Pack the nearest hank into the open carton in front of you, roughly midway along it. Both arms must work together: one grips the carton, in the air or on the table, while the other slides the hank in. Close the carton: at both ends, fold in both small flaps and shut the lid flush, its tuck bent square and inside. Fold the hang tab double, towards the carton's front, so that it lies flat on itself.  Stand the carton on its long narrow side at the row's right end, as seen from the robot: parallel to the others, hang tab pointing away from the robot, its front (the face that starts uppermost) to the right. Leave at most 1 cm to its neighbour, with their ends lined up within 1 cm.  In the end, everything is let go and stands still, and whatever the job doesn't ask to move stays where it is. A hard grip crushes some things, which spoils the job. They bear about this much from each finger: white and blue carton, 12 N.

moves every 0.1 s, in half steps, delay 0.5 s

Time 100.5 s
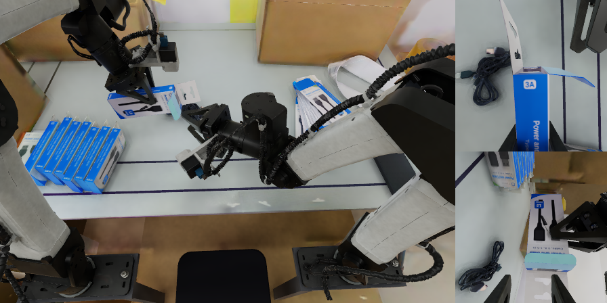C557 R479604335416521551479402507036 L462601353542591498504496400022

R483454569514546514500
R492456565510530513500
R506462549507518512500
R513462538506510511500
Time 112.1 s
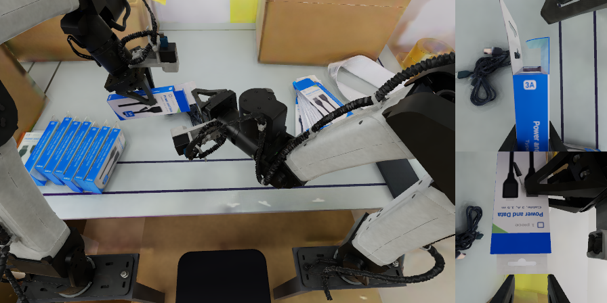C557 R487596350430513571486401504031 L462601352542591498504496400022

R482516484493488495500
R484512487496490495500
R488506491498494497500
R492502496
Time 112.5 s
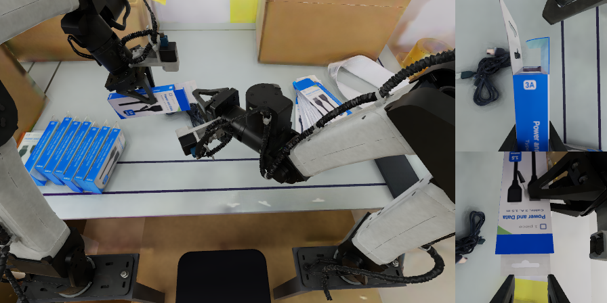C557 R486597349427513567486401504031 L462600353542591499504496400022

R493498501
R494494499
R496496501
hold
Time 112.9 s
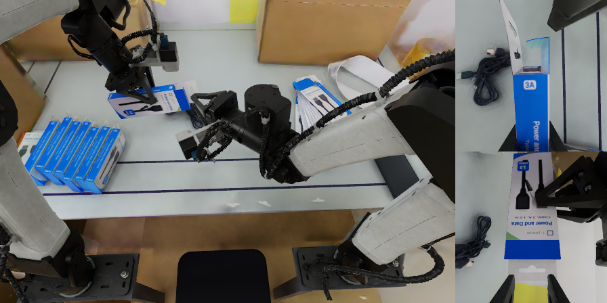C557 R485599348425517564484402507031 L462600353542591499504496400022

hold
hold
hold
R498500514500494500500
